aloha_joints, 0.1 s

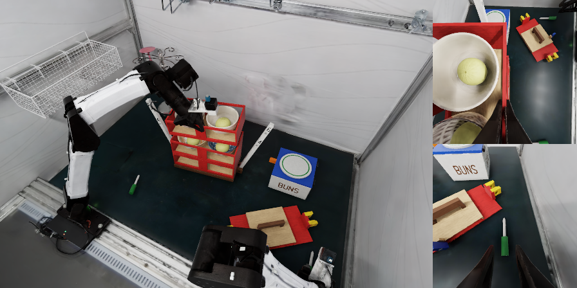R joints -79 69 25 -31 -50 -72, 164 -464 68, 78 0 -63, 1 -100 1, 37. L joints -31 117 128 -74 23 45, 372 9 261, 15 -55 -82, -98 -17 -7, 5. Camera -134 -299 817, 61 30 -73, 44 -90 0
[-0.535, 2.046, 2.230, -1.300, 0.399, 0.788, 0.05, -1.386, 1.201, 0.428, -0.548, -0.873, -1.262, 0.40]

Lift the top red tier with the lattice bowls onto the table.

[-0.590, 1.931, 2.086, -1.262, 0.347, 0.685, 0.00, -1.386, 1.201, 0.428, -0.548, -0.873, -1.262, 0.41]
